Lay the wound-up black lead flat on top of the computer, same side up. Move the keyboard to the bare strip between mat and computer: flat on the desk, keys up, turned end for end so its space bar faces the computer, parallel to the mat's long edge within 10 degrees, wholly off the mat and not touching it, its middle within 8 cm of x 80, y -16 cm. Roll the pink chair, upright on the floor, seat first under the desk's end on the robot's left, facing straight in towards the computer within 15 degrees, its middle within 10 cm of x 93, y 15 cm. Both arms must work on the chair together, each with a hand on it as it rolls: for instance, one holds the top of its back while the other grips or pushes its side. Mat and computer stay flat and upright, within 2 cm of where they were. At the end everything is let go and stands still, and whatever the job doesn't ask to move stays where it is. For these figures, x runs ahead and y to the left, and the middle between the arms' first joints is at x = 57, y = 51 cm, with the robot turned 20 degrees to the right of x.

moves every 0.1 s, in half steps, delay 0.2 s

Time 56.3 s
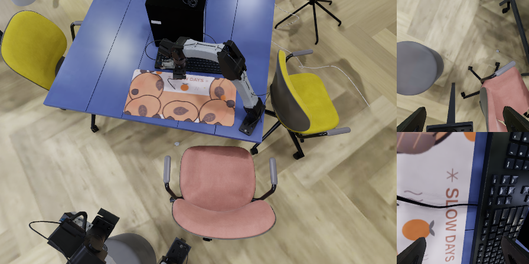C570 R479754427495596527503473596089 L420706237476593526552490585092

R525468401486496503500 L534532523497490486500
R530470386484494503500 L539534529497490484500
R521472401485494505500 L529528521498490487500
R522470404485496505500 L532528518498490487500
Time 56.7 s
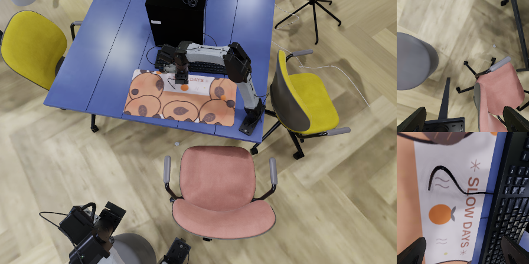C570 R482750417495597525501475597089 L425710242482595525550486585092

R530472398483496505500 L538530518499492485500
R535472385482496504500 L548532519499492485500
R525474401483496505500 L539524516500492487500
R526476403482496504500 L543520509502492488500
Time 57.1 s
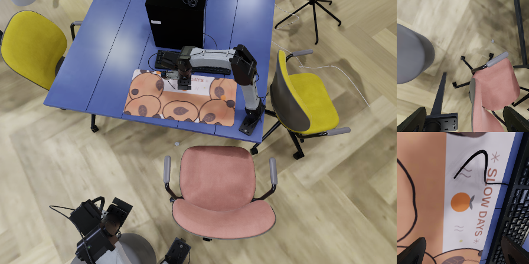C570 R486747406495597524500476597089 L431714245487596524547485587092

R532480399482496502500 L549518505505492487500
R539478385480496501500 L561520503505492487500
R531478403482496504500 L547512504506492489500
R532478405482498504500 L547512498504492489500
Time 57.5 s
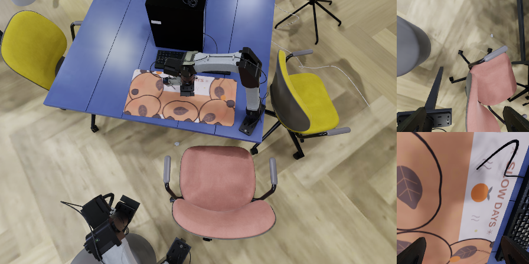C570 R489744395495598521498479598089 L437718246493597522545483588092

R540482402481498500500 L551514493504494489500
R545482387481496500500 L561518490503494486500
R536484405482496502500 L547512493504494489500
R539484408482498502500 L546512491504494489500
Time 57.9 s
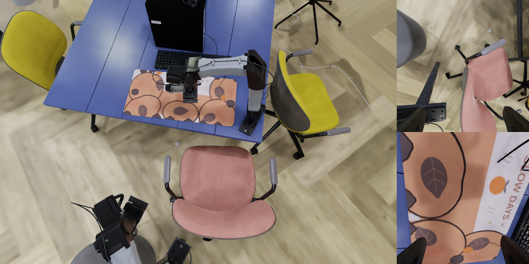C570 R493742384495598518497482598089 L445721246497597523543480588092

R545484404482498498500 L550514486503494491500
R552484391480498497500 L560514481504494489500
R543486409481498500500 L545510486503494491500
R547488411482500498500 L545510486501494490500
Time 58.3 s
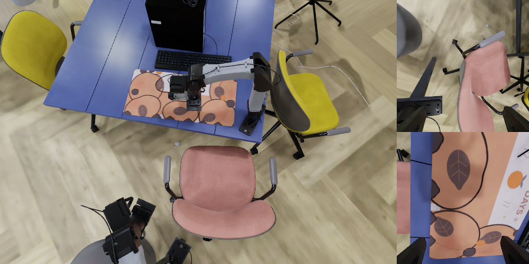C570 R497740372494599515495484599089 L452723244501597524541478588092

R551488406482500496500 L548516483500494489500
R557488395482498496500 L557518478500494487500
R550490414482500498500 L545512482501492490500
R553490417482500496500 L545512482501492490500
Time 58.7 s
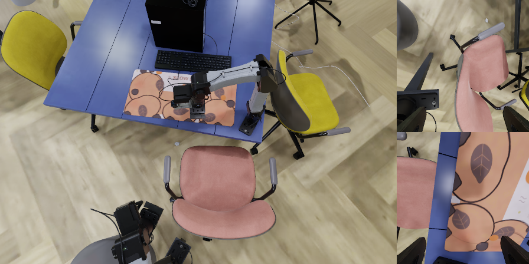C570 R501738360494599512493487599089 L460724241504597525540476588092

R559490413483500494500 L550516480500492489500
R564490400481498493500 L557518478500492487500
R556490420483500494500 L542514483500492489500
R557492423483502494500 L542514483500492489500
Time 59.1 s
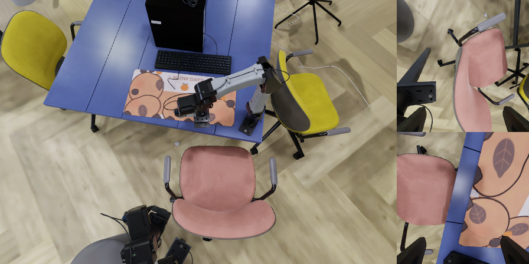C570 R505737349494599509492490599089 L467726238507596526539473588092

R561492418484502492500 L547516483500492489500
R568490405484500492500 L554518479500492487500
R561490426484500492500 L540514483500490489500
R559490425484502492500 L540516483497488490500
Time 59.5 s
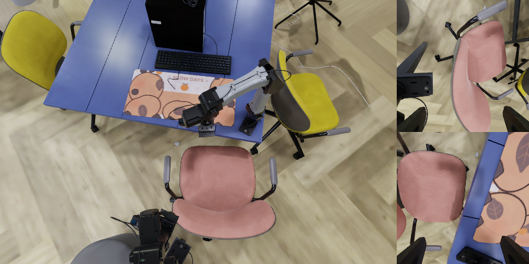C570 R510736337494600506490494599089 L475728235511596527538471588092

R560488422484502492500 L545518480497490490500
R567486407484500492500 L550520478498490489500
R556486427484500492500 L534516482499486491500
R554486426484502492500 L532516482496486492500
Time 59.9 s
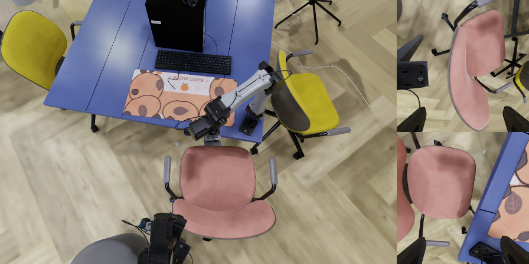C570 R516736326495600503489497599089 L483729232517595527537468588092

R554488420486500493500 L536518481496486494500
R562488405484498492500 L543520479498486495500
R552492425487500489500 L529518485499484497500
R552494425487502489500 L520528490499482497500
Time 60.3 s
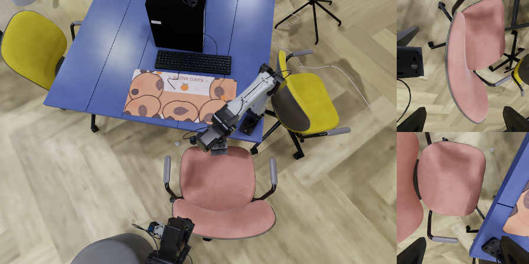C570 R523735316495600499488500599089 L491731229522594527535467587092

R554492420486500491500 L518536496499484497500
R564492406486498491500 L523544495496486499500
R552492425486500491500 L514536497497488501500
R552494427487500489500 L506536502497488501500
